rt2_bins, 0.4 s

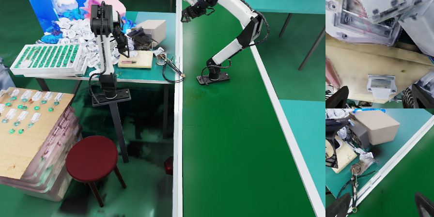R 216 -194 305, 61 25 -75, 44 -90 6, 94. L 323 162 64, -5 -32 -95, 100 -8 -3, 91. Camera -878 268 867, 63 -19 -75, -27 -96 2

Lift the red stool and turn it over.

0 107 168 126 130 105 158 0 117 150 139 127 128 129 0
